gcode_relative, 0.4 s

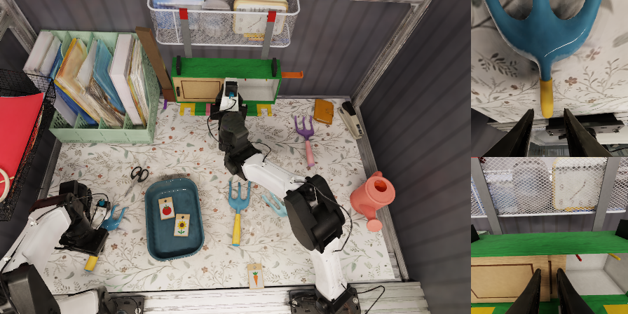R 570 -35 272, 100 -1 8, -1 -100 -4, 23. L 162 361 51, -21 7 -98, -25 -97 -1, 46. Camera 12 -1 908, 46 -7 -89, -4 -100 5

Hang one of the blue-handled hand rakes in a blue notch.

T1 G91 G1 X0.3 Y1.3 Z0.0 A0.0 B0.0 C0.0 S21.8
T2 G91 G1 X-2.2 Y1.8 Z-15.8 A-0.5 B3.2 C0.1 S46.6
